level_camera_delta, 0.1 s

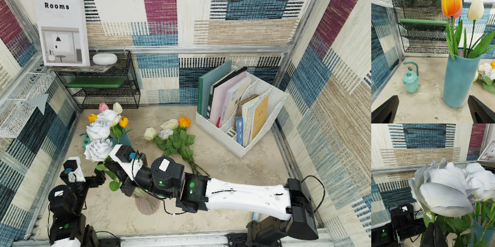R -207 489 250, -94 -2 33, 33 4 94, 4. L -372 690 360, -5 10 99, 100 -1 5, 92. Camera 886, 0 78 63, 100 0 0

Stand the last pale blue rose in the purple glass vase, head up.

R500500500500500500515 L500500500500500500500
